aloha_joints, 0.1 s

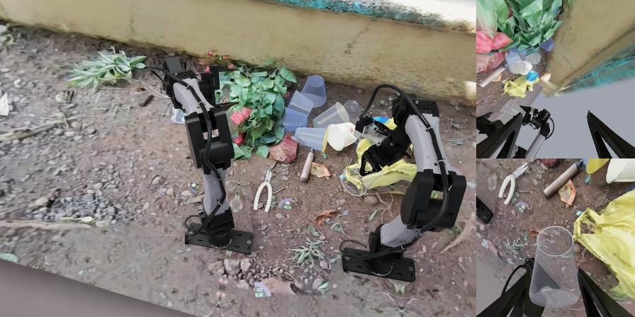R joints 4 74 73 -87 -17 -42, 198 -170 189, 3 30 -95, 72 -67 -19, 64. L joints 31 91 79 -51 77 -60, 364 257 284, 59 -78 -21, 54 19 82, 92. Camera -579 71 1094, 63 11 -77, 18 -98 0
[0.545, 1.591, 1.373, -0.894, 1.343, -1.055, 1.00, 0.062, 1.291, 1.275, -1.517, -0.295, -0.730, 0.70]

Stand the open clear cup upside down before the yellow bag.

[0.545, 1.591, 1.373, -0.894, 1.343, -1.055, 1.00, 0.000, 1.211, 1.165, -1.504, -0.164, -0.815, 0.68]
